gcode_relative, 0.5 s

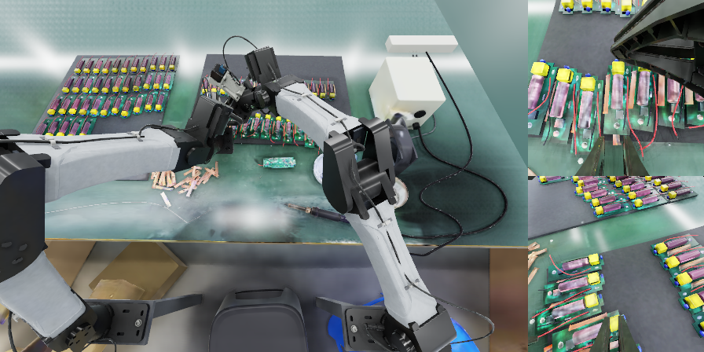R 540 87 61, 26 77 -58, 94 -33 -2, 9. L 455 97 42, 68 1 -73, 0 -100 -1, 18. Camera 81 -45 566, 43 2 -90, 2 -100 -1

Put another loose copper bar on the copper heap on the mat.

T1 G91 G1 X0.7 Y1.6 Z-16.3 A0.0 B0.0 C0.0 S9.5
T2 G91 G1 X-0.3 Y-1.2 Z-14.3 A0.1 B0.1 C1.6 S19.2
